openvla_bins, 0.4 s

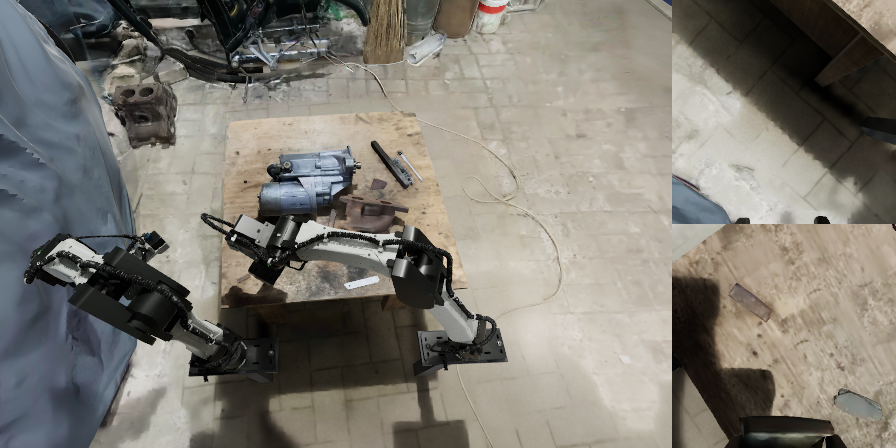R -172 109 866, -33 34 88, 42 -78 46, 37. L -440 126 849, 28 17 95, 75 58 -32, 28. Camera 900, 1 -49 -87

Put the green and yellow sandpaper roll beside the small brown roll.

112 151 140 128 130 130 0 128 128 128 128 128 128 77
